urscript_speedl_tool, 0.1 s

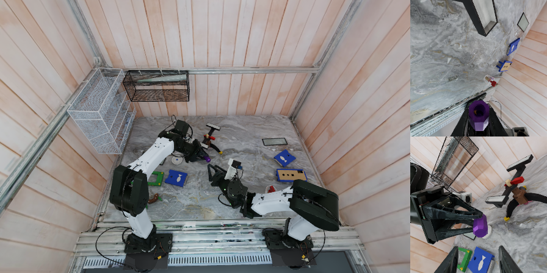R 34 708 391, -48 7 88, 63 72 29, 45. L -5 709 449, 73 68 5, 61 -69 40, 22. Camera 880, 0 78 63, 100 0 0

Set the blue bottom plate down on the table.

speedl(in_tool([0.009, -0.002, 0.041, -0.01, -0.02, 0.04]), a=5) # right
rq_move(127) # right
speedl(in_tool([0.000, 0.000, 0.000, 0.00, 0.00, 0.00]), a=5) # left
rq_move(235) # left
